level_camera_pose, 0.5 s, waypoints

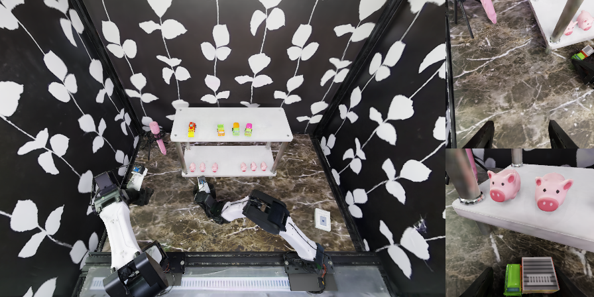R -101 881 457, -34 35 87, 93 3 35, 61. L -319 727 355, 16 77 62, 97 0 -24, 57. Camera 906, 1 78 63, 100 -1 0
R475720364466535587593503535061 L420682339516577562597500476057

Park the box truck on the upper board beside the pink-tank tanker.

R476721365467536587593500535049 L420682339516577562597500476058
